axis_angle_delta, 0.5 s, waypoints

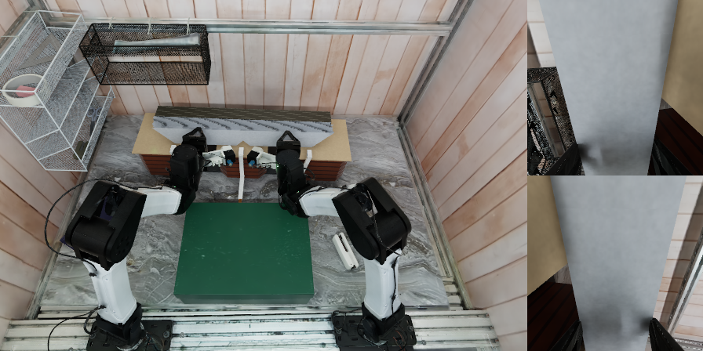R 502 -106 159, 99 -6 -15, 15 1 99, 60. L 517 159 159, 98 -6 -17, -17 3 -99, 59. Camera -123 -11 898, 56 -2 -83, -2 -100 1

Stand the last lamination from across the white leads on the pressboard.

right position: 0.0 0.1 0.2; rotation: 0.90 -0.43 -0.04 0.6; gripper: 9.1
left position: 0.0 0.1 0.1; rotation: -0.81 -0.59 0.09 0.6; gripper: 9.1
